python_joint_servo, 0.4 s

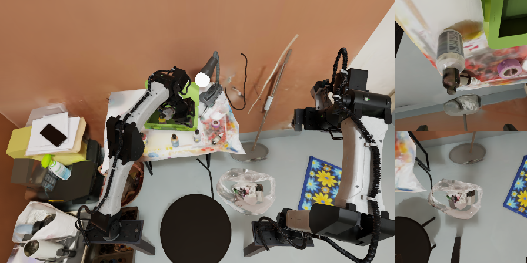R joints -14 76 98 -83 -6 -10, 274 -361 312, 47 -1 -88, -4 -100 -1, 94. L joints -26 137 137 -78 23 -108, 424 29 139, -1 -43 -90, 98 -17 7, 56. Camera -136 -17 855, 57 2 -82, 2 -100 -2
right.servo_j([-0.239, 1.335, 1.705, -1.455, -0.101, -0.177])
right.gripper.move(0.094)
left.servo_j([-0.461, 2.396, 2.396, -1.367, 0.393, -1.885])
left.gripper.move(0.056)

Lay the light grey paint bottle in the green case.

left.servo_j([-0.467, 2.416, 2.393, -1.403, 0.417, -1.882])
